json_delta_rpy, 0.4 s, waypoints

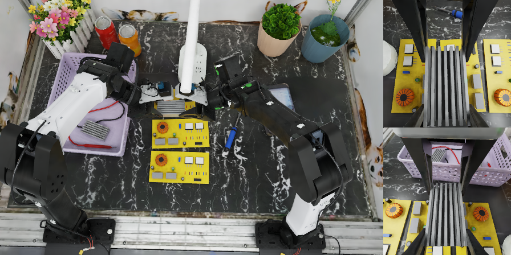R 347 16 125, -4 84 -55, 100 6 2, 45. L 344 86 127, 0 -63 -77, -100 -2 1, 44. Camera -2 -3 895, 35 -1 -94, 2 -100 2

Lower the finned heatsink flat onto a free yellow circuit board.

{"right": {"position": {"x": 76.6, "y": -56.8, "z": -42.6}, "rotation": {"roll": 0.7, "pitch": 0.5, "yaw": -0.2}, "grip": 0.00}, "left": {"position": {"x": 82.9, "y": -57.0, "z": -42.5}, "rotation": {"roll": 0.6, "pitch": -0.1, "yaw": -0.5}, "grip": 0.00}}
